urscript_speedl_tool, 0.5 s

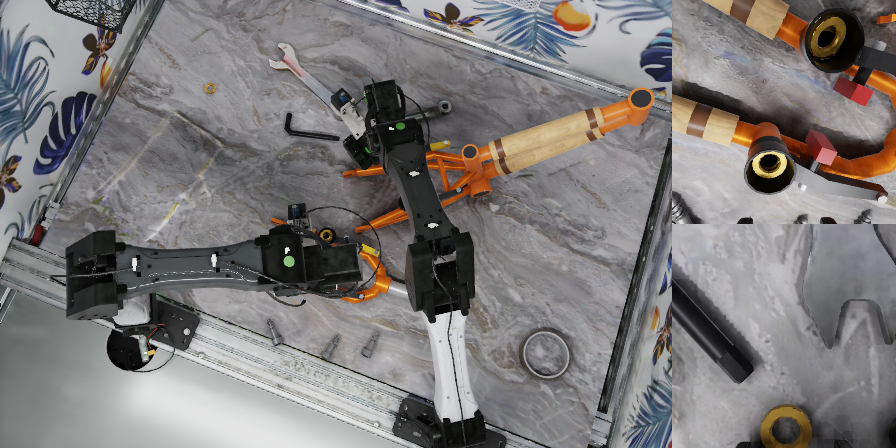R 53 1163 465, -27 91 30, 76 0 65, 40. L -38 1061 179, 11 99 13, 99 -13 11, 32. Camera 1181, 0 97 25, 100 0 0

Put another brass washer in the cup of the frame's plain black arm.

speedl(in_tool([0.002, 0.000, 0.018, 0.00, 0.00, 0.00]), a=5) # right
rq_move(146) # right
speedl(in_tool([0.000, 0.000, 0.000, 0.00, 0.00, 0.00]), a=5) # left
rq_move(171) # left
